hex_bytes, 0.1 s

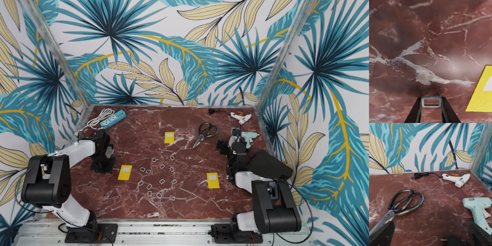R 245 749 512, 8 28 96, 100 2 -8, 92. L -366 863 379, -1 100 -3, 100 1 0, 24. Camera 882, 2 77 63, 100 -2 0

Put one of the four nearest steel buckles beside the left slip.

8008008008008008000007FE8067F9800800800FFF
